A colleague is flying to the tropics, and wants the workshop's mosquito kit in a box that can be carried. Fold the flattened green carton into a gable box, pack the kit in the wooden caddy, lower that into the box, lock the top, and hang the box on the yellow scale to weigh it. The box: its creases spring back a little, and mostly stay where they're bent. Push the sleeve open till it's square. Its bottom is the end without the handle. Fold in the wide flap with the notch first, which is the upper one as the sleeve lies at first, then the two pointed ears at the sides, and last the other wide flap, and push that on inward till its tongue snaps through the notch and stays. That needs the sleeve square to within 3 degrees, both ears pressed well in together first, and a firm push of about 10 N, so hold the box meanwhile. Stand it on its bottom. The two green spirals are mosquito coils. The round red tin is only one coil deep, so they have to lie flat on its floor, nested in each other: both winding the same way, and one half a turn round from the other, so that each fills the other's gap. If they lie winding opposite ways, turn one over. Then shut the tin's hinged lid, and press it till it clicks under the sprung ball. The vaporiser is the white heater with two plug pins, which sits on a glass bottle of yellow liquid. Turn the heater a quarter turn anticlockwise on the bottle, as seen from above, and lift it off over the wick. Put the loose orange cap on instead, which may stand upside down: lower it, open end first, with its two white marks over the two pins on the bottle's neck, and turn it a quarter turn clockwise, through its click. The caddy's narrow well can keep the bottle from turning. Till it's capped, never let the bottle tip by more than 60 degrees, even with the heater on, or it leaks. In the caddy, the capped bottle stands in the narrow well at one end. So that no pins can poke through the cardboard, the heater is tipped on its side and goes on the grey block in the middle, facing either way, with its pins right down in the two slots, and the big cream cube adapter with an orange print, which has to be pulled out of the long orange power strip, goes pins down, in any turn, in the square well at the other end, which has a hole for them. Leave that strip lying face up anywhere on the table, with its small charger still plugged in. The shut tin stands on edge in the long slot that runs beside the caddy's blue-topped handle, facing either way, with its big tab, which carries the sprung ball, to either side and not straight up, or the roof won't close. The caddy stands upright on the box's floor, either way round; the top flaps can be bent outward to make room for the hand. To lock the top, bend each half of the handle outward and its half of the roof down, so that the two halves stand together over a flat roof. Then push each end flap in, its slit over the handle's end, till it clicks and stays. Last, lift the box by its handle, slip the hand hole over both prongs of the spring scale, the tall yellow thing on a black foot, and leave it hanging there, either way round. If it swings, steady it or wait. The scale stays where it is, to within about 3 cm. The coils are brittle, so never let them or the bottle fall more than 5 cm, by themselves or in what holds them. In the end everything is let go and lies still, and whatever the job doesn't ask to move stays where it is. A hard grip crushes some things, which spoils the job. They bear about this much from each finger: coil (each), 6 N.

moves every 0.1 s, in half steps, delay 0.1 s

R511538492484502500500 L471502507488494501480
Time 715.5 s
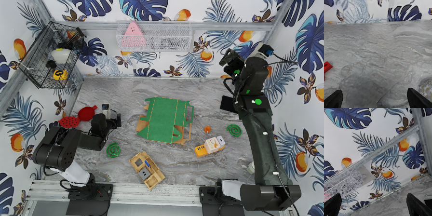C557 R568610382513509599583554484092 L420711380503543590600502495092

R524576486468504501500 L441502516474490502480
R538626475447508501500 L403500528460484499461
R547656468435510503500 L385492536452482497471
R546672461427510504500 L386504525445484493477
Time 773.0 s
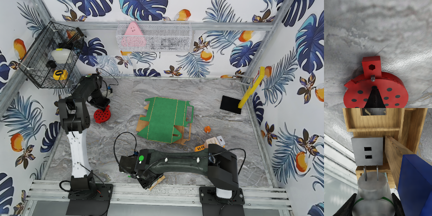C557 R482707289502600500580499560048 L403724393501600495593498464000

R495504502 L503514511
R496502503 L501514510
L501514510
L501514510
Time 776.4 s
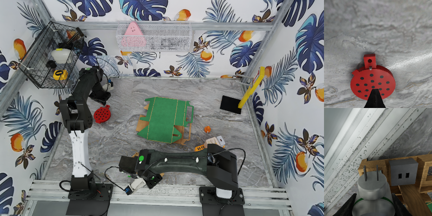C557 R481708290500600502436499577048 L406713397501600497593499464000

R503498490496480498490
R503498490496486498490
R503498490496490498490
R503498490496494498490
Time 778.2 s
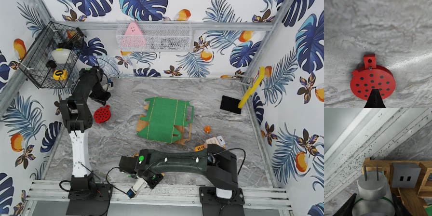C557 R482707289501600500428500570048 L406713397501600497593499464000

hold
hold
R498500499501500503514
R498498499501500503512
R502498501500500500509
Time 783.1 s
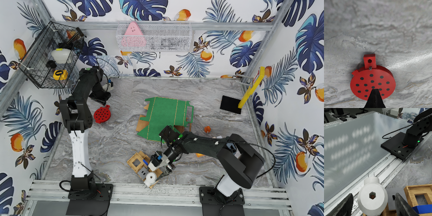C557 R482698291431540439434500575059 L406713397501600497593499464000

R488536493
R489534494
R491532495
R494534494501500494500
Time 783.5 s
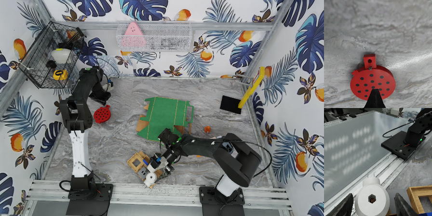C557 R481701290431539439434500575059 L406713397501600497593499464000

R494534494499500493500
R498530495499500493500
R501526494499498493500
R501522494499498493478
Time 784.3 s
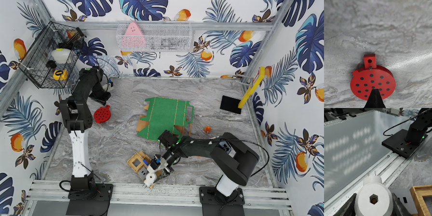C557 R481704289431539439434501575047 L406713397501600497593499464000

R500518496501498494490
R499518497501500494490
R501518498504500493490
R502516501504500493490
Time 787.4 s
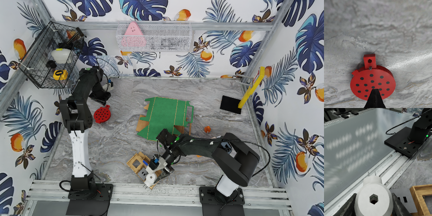C557 R481702288435543437432505574047 L406713397501600497593499464000

R492420502497502514490
R491430504499502515490
R490440506499500518490
R490448506499500515490
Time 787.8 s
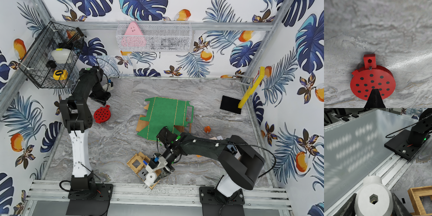C557 R482697288435543438433506574047 L406713397501600497593499464000

R491452504499500515490
R490452506500500516490
R490452506500500516490
R491456504499500515490
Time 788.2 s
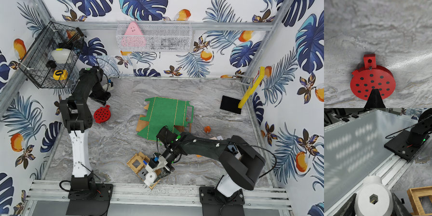C557 R481696288434543438433505574047 L406713397501600497593499464000

R495464502498500512490
R498480499496500507490
R498492499
hold
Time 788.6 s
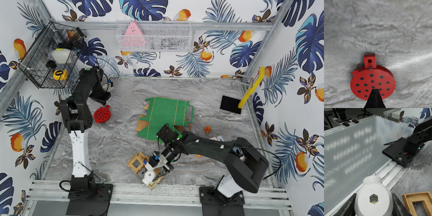C557 R480691288432539438433502574047 L406713397501600497593499464000

hold
hold
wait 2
R505502498508502473490
R511502497516504445490
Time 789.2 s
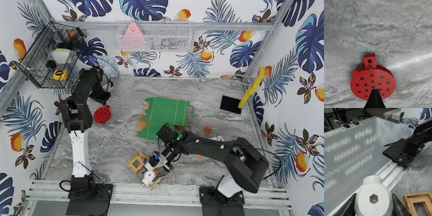C557 R480691288433539437433503574047 L406713397501600497593499464000

R507496499526504430490
R508498498534504420490
R511516501540506417490
R511534508546506415490
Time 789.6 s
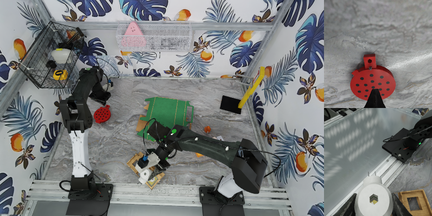C557 R476683288443560444433507574047 L406713397501600497593499464000

R512550516551506414490
R513552523554506416490
R512548529561504420490
R512544532564504423490
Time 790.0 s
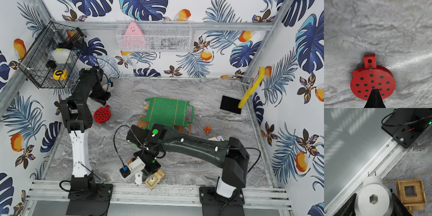C557 R471684287467585460436511576047 L406713397501600497593499464000

R514542537570502429490
R517542541574498433490
R521544545578496440490
R523542551581492446490
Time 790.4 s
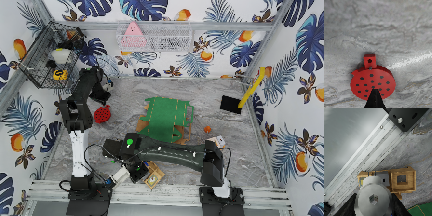C557 R465688288492599487436505577047 L406713397501600497593499464000

R521542550580490452490
R516538550578488456490
R515538549562490465490
R516540547548490474490
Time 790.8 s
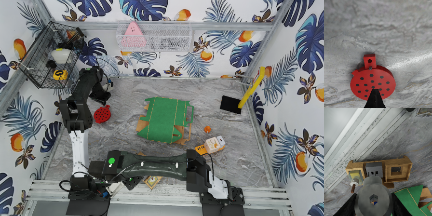C557 R464694289509598517432494573047 L406713397501600497593499464000

R527536546534494480490
R533538545526496482490
R529530538519496485490
R522514530517496489490
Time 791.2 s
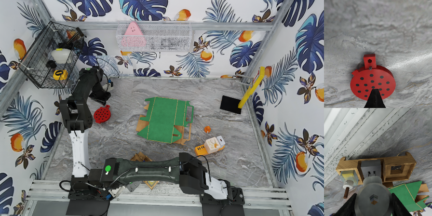C557 R466700291516595526430492571047 L406713397501600497593499464000

R516500529516496491490
R516496529516496491490
R517496527516496491490
R519496528516496491490
R519496528516496491490
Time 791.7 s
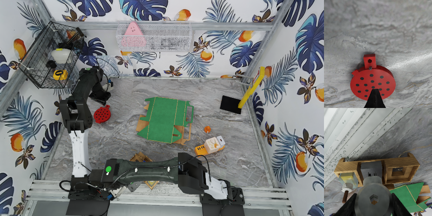C557 R466701292516595527430492571047 L406713397501600497593499464000

R518496526514496491490
R515496519511496492490
R511494513507498495490
R509494505505498496490
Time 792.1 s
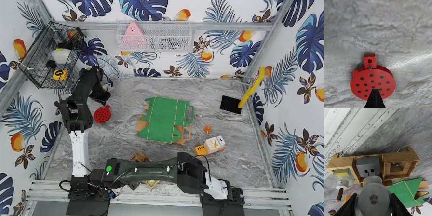C557 R467701295518593532429489570047 L406713397501600497593499464000

R506496501
R505498498
hold
hold
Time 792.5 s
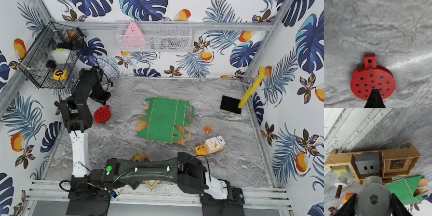C557 R468701296520592534429489569047 L406713397501600497593499464000

R499498497
R496498498
R496498498
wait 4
R501502498499498502490
R502506496
R505510496501496503490
R505516496500494504490
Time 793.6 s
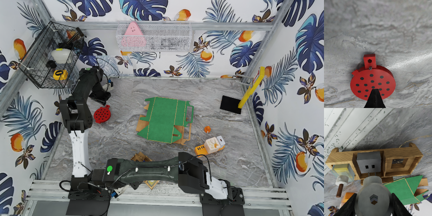C557 R469701296520592534428490569047 L406713397501600497593499464000

R499516497
R492512498
R488508498
R489508499
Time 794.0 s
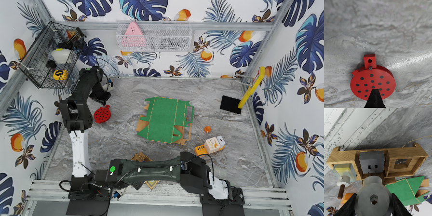C557 R471702295519592534427490568047 L406713397501600497593499464000

R492508498
R495506497
R496504498
hold
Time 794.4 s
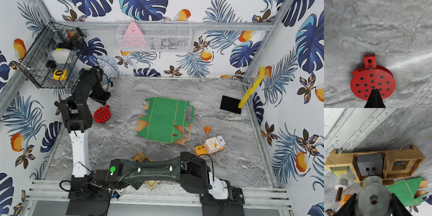C557 R470702295517592534427489568047 L406713397501600497593499464000

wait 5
R503504499502500496490
R504506497503500495490
R504506497
R504506500
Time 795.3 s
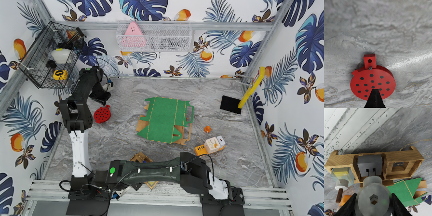C557 R469702295517592535426488567047 L406713397501600497593499464000

R505510503
R504516505501502494490
R505520503
R505524503
R505530503
R503534504
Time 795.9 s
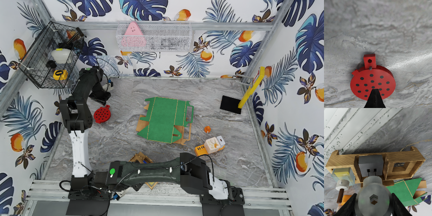C557 R470703295517592535426488566047 L406713397501600497593499464000

R499530502
R498532504
R498534504
R501534503
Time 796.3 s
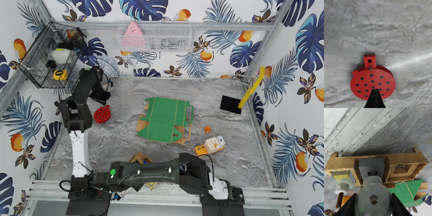C557 R470705295517592535426488566047 L406713397501600497593499464000

R499528502
R499524502
R501524503
R501522503
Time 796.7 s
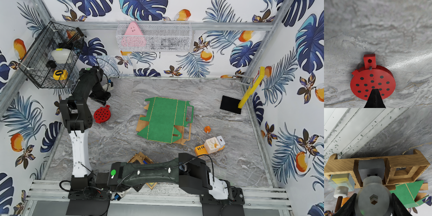C557 R470706295517592536426488566047 L406713397501600497593499464000

R501522503
R501520503
R501512503
R502504501
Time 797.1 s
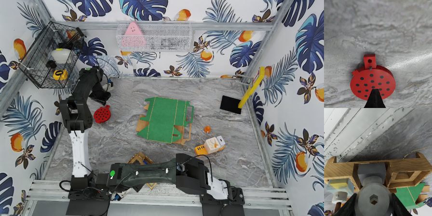C557 R470708295518592536426489566047 L406713397500600497593499464000

R502504501
R500504500
R500504500
R501504498
R501504498
R501504498
R500504500
R500504500
R500504500
R501504498500500500514
R501502498500500500512
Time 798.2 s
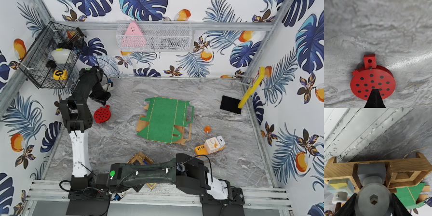C557 R470708295519592536426489567049 L406713397500600497593499464000

R503502499500500500509
R502492501
R499474497501502503500
R499462493
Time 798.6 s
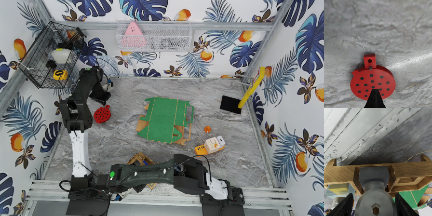C557 R471710295521591536426491567059 L406713397500600497593499464000

R496450491
R494444490
R491444486
R493446483499498502500
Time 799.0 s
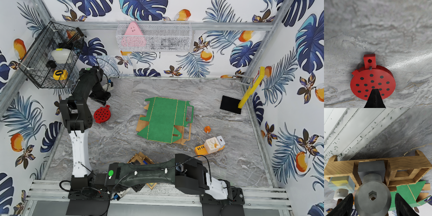C557 R469706295520591536427489568059 L406713397500600497593499464000

R498424478498498504500
R502402476498500508500
R533408511497532514500
R567426545494562520500
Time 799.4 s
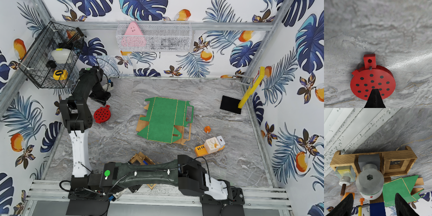C557 R467698293517592536428487568059 L406713397500600497593499464000

R600448576492586523495
R613452597494598528495
R611456594497598535495
R600464584500596538500
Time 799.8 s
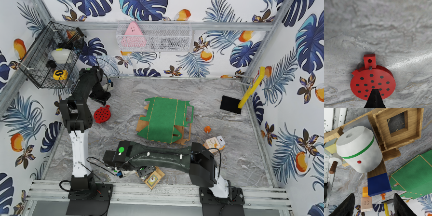C557 R483694306526593525463486592055 L406713397500600497593499464000

R598470580501596537500
R596472579502596535500
R600474581504596534495
R603476578505596532495
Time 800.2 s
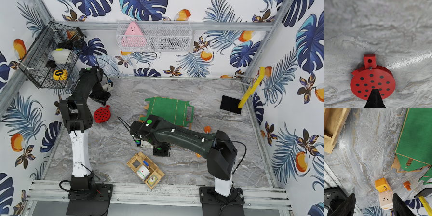C557 R502693322526596511516484598052 L406713397500600497593499464000

R603476574508596532495
R602474573509594530500
R603476569512594529500
R604476568513594527500
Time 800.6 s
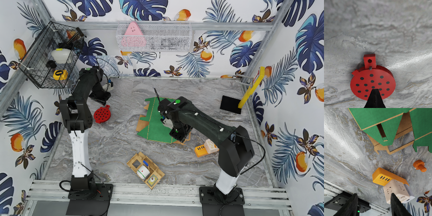C557 R523693336520598500565486575047 L406713397500600497593499464000

R605476566513594527500
R605474566515594526500
R604474572521594525500
R604474581523592524500
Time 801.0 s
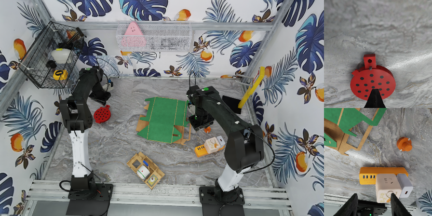C557 R545693346511599494595492531047 L406713397500600497593499464000

R576516575525572518500
R552562564522550514500
R517580532515526510500
R496574512510510507500
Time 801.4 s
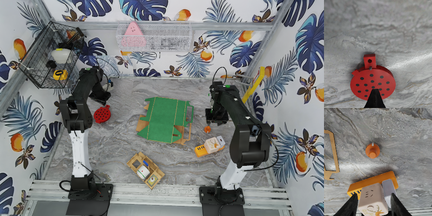C557 R560700354504600496600496493047 L406713397500600497593499464000

R491532513512504507500
R492502519513502505500
R493488521514500503500
R495486518512500504500
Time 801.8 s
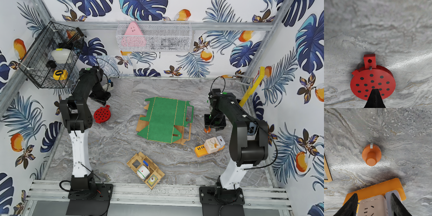C557 R560708352502600495599497490047 L406713397500600497593499464000

R495486513510500503500
R494484511510500503500
R494484511510500503500
R495486509508500502500
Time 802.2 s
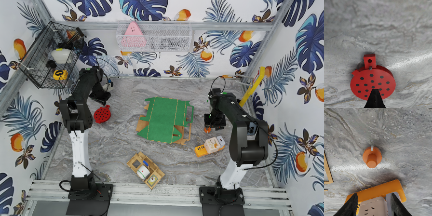C557 R560708353502600496599498490047 L406713397500600497593499464000

R496486507508500502500
R497486505506500501500
R498488504
R499492502
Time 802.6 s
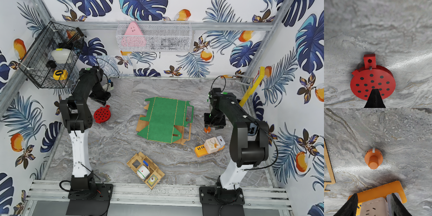C557 R560707354501600499599499490047 L406713397500600497593499464000

hold
hold
hold
R502518522500500500493
R502534538500498500494
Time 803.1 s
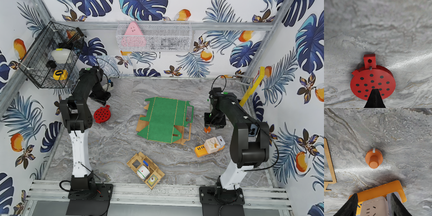C557 R560707354501600500599499490045 L406713397500600497593499464000

R501542548
R500550543
R502546535
R502540526
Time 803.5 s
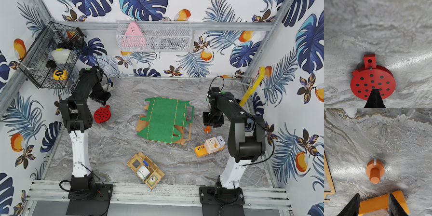C557 R559712359501600499599499490041 L406713397500600497593499464000

R501536519
R503536511
R503536504
R503540499495498502500
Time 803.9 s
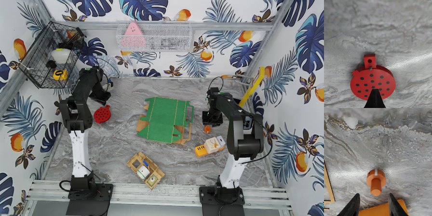C557 R559715362501600502599499490041 L406713397500600497593499464000

R502542496493498501500
R503544495493498501500
R505538496493498501500
R505532496493498501500
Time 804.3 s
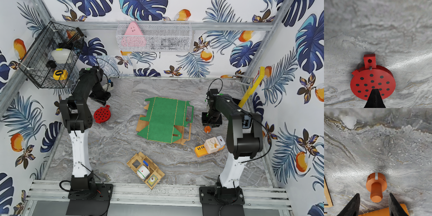C557 R559717362501600502599500490041 L406713397500600497593499464000

R505526496494498499500
R503524495494498499500
R504524493494498499500
R504524493494498499467
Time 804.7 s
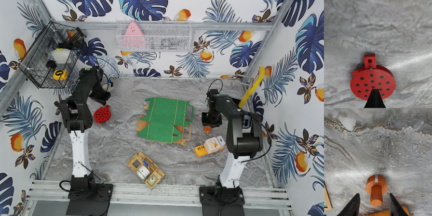C557 R559718362500600502599500489041 L406713397500600497593499464000

R504520493494498499467
R503512495496498500483
R503510495496498500492
R503510495496498500492
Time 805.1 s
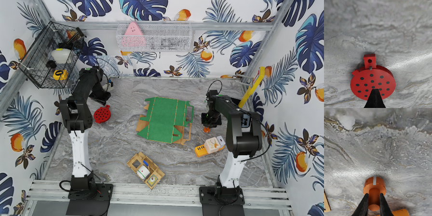C557 R559720362500600502600500490017 L406713397500600497593499464000

R503510495496498500492
R505510496
R505508496
R505508496
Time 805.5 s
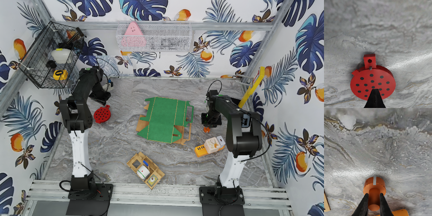C557 R559720362500600501600501491017 L406713397500600497593499464000

R502510496
R502510496
R502510496
R502508496
R502508496
R502508496
